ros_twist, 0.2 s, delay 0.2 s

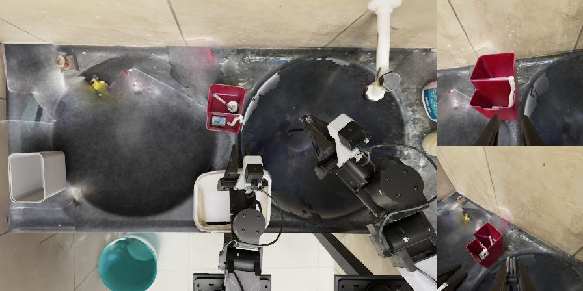R 443 51 260, 71 59 -37, 61 -79 -9, 12. L 385 176 132, 94 3 -35, -3 -99 -17, 25. Camera 436 214 873, -6 1 -100, 0 -100 -1

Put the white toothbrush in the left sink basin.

right_twist: {linear: {x: -0.018, y: -0.013, z: -0.015}, angular: {x: 0.01, y: 0.04, z: 0.00}}
right_gripper: {position: 0.007}
left_twist: {linear: {x: 0.000, y: 0.000, z: 0.000}, angular: {x: 0.00, y: 0.00, z: 0.00}}
left_gripper: {position: 0.024}
